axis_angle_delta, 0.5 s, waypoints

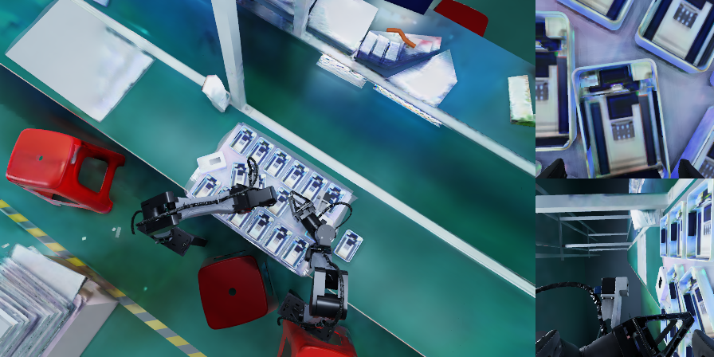R 338 -48 129, 42 91 -2, -3 -1 -100, 92. L 302 83 49, 40 7 -91, 37 -92 10, 79. Camera 113 -71 1317, 20 11 -97, 49 -87 0

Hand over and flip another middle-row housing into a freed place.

right position: 0.0 0.0 0.0; gripper: 9.3
left position: 0.2 -0.5 -0.5; rotation: 0.38 -0.07 0.92 8.1; gripper: 7.9
